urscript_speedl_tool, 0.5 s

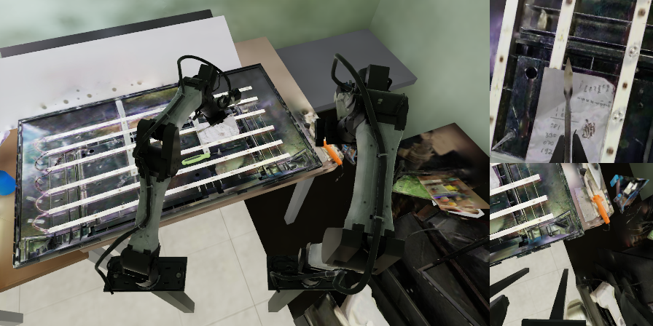R 246 584 448, 0 90 43, 100 -1 3, 92. L -69 814 702, 32 90 29, 52 9 -85, 5. Camera 881, 2 85 53, 100 -2 0

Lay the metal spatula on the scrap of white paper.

speedl(in_tool([0.000, 0.000, 0.000, 0.00, 0.00, 0.00]), a=5) # right
rq_move(0) # right
speedl(in_tool([-0.017, 0.005, 0.031, -0.05, -0.04, -0.02]), a=5) # left
rq_move(255) # left
